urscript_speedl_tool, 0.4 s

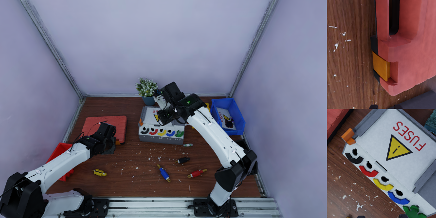R -3 586 446, -33 83 45, 81 0 58, 32. L -290 772 406, -4 85 52, -2 -52 85, 16. Camera 877, -1 77 64, 100 1 0

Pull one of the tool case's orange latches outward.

speedl(in_tool([0.000, 0.000, 0.000, 0.00, 0.00, 0.00]), a=5) # right
rq_move(165) # right
speedl(in_tool([0.004, -0.011, 0.024, 0.04, 0.00, -0.02]), a=5) # left
rq_move(208) # left
